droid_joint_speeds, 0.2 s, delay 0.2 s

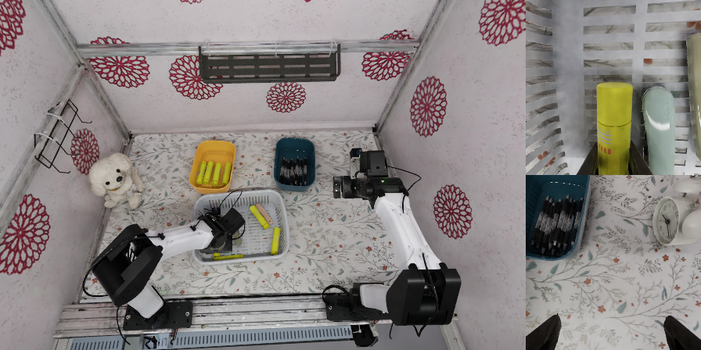R joints 0 75 64 -44 -1 -1, 339 -306 194, 56 0 -83, 1 -100 1, 91. L joints -46 94 49 -38 -15 -47, 219 143 17, 23 13 -96, 4 -99 -12, 23. Camera -113 1 951, 55 -3 -83, -4 -100 1

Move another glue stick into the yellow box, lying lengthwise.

[0.00, 0.00, 0.00, 0.00, 0.00, 0.00, 0.00, 0.06, -0.14, 0.37, -0.66, 0.01, 0.09, 0.87]
